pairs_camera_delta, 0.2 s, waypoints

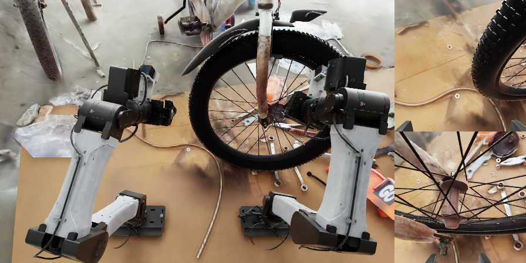R 258 -55 637, -16 -6 99, 90 40 17, 35. L -107 -65 671, 35 -13 93, 93 15 -34, 84. Camera 843, 2 -54 -84

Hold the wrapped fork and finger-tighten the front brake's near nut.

R: position x=-16 y=-20 z=-13 rotation rx=+3.1 ry=-4.2 rz=+9.2 grip=-10 | L: position x=+41 y=+0 z=-12 rotation rx=+5.5 ry=+7.7 rz=-1.8 grip=-2
